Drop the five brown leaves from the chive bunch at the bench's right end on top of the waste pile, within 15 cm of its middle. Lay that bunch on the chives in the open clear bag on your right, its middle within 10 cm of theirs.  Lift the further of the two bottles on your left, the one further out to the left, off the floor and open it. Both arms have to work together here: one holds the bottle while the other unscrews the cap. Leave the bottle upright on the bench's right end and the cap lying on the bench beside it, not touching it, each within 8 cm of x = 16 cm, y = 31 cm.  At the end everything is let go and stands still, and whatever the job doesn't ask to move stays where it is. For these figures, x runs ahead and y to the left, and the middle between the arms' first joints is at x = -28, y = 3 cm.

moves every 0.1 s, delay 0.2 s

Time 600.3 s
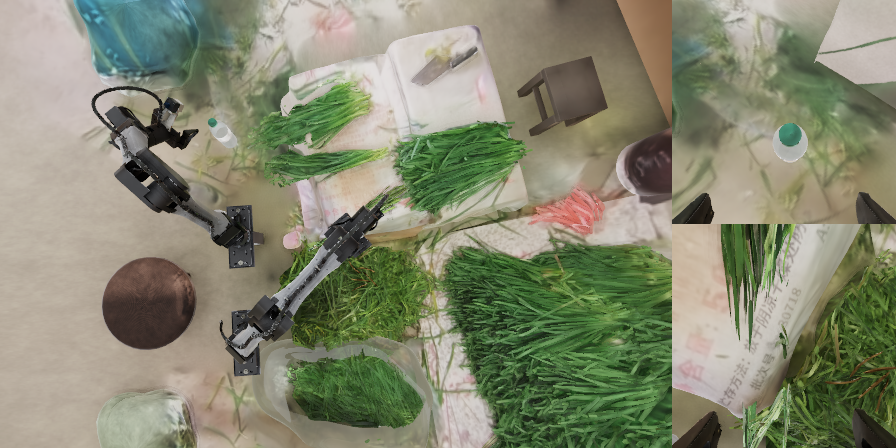C586 R514772262519597515562499422080 L375774351544571555577502437089

R501515514 L490489508504500495500
R500514512 L492489507504500495500
R500512511 L493489506504500495500
R500511511 L494490506504500495500
R500511511 L494489506504500496500
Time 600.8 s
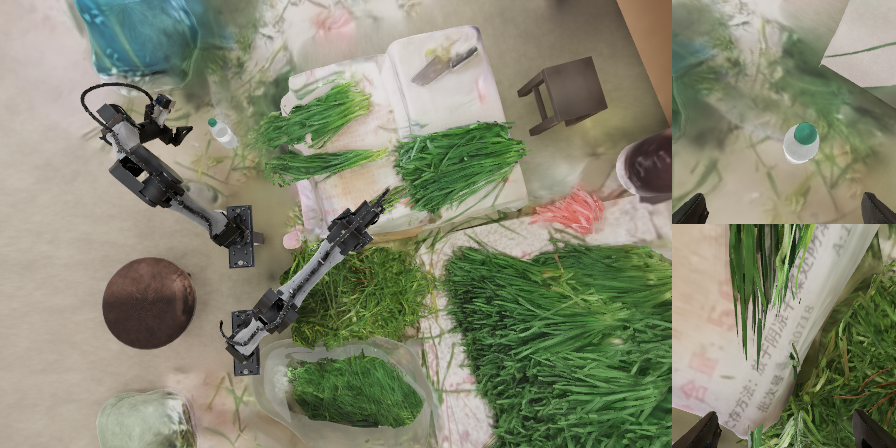C586 R515775265519597515563500422080 L370774354546569556578500437092

R500512511 L494489506504500496500
R499511509 L495489506505500496500
R498509507 L498490504504500496500
R498506506 L500490503504500496500
R498505505 L501489503504500497500
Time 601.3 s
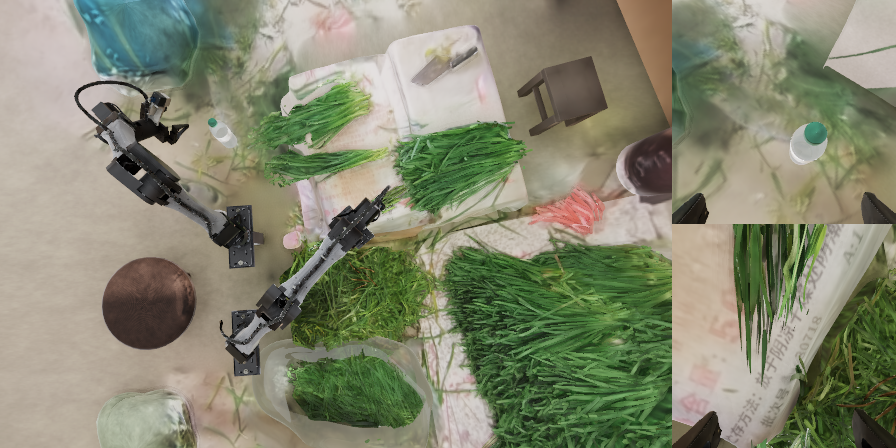C586 R516777267519597515564500423080 L367774355546568557578499437092

R498505505 L501489503504500497500
R498506505 L501489503504500497500
R498506504 L501489503504500497500
R498504502 L500490503504500498500
L500493502503500499500
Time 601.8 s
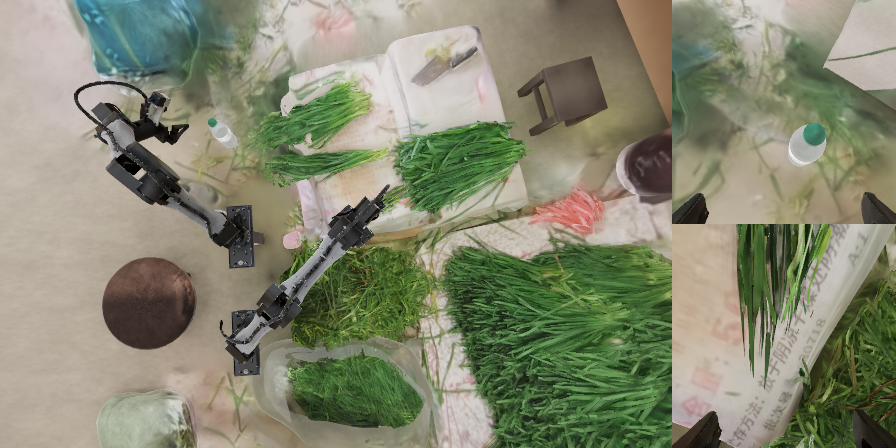C586 R516778269519597515564500423080 L368774356548567557578498437092

L500495501
L500497501
L500497500
L499498500
L499498500
